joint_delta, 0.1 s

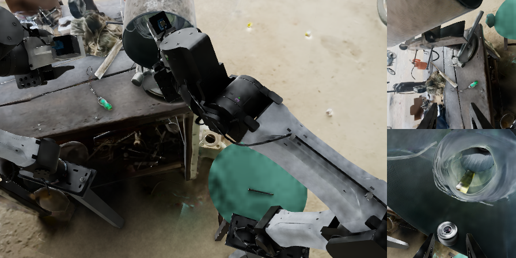R joints 65 73 79 -35 22 0, 219 11 343, 67 59 -45, 71 -69 17, 42. L joints -70 57 95 -93 -37 16, 147 205 365, 73 -22 -65, -68 -37 -63, 40. Camera -151 -154 785, 46 14 -88, 30 -95 0

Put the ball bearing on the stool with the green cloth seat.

R491525511506485477501 L500500500500500500501
